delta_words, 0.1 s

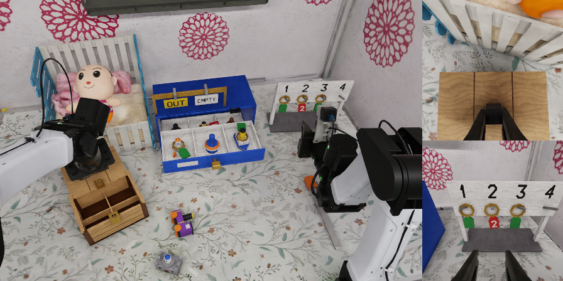R 265 631 602, -5 10 99, 100 -1 5, 33. L -298 655 486, -25 87 43, 85 -1 52, 20. Camera 745, 0 76 66, 100 0 0

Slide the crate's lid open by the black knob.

R right 0 tipaway 0 open 1 L left 4 away 5 tipaway 0 close 11
